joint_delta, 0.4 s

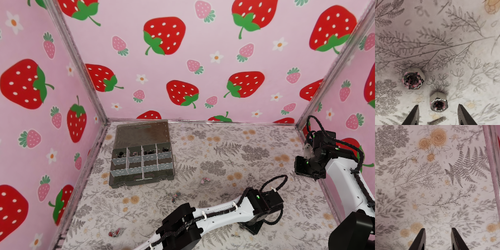R joints -13 94 81 -58 1 0, 357 -394 161, 31 -8 -95, -25 -97 0, 31. L joints -69 144 130 -71 -2 -31, 188 -166 38, 7 -8 -99, -61 -79 2, 46. Camera -55 53 890, 67 2 -75, 3 -100 0

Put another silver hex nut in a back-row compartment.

R500500500500500500501 L498529505494509492501
